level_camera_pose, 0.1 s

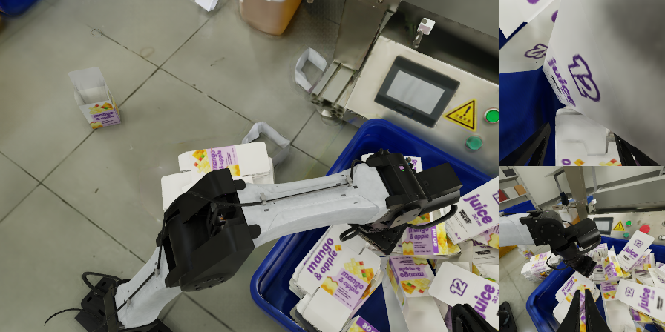R 250 502 66, -9 27 96, 96 27 2, 8. L 200 706 254, 6 97 22, 79 9 -60, 77. Camera 802, 0 89 46, 100 0 0
R562626266491527596596527502008 L550677313506597522579509440077

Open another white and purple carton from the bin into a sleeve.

R562626266491527596596527502009 L550678313506598521579509439077
